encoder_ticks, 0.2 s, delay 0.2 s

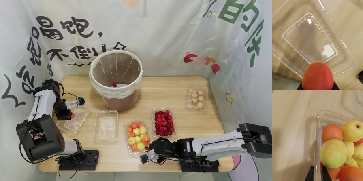R joints 88 63 15 -2 10 -31, 39 -45 37, 19 62 -76, 86 26 44, 13. L joints 22 78 54 -67 0 82, 195 388 96, -1 -1 -100, -87 -50 1, 33. Camera -152 21 898, 54 0 -84, 1 -100 1
3047,2769,2224,2021,2159,1698,13,2303,2933,2660,1290,2052,2982,33

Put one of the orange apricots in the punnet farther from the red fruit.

3047,2771,2226,2012,2158,1696,10,2310,2978,2537,1461,2051,2991,28
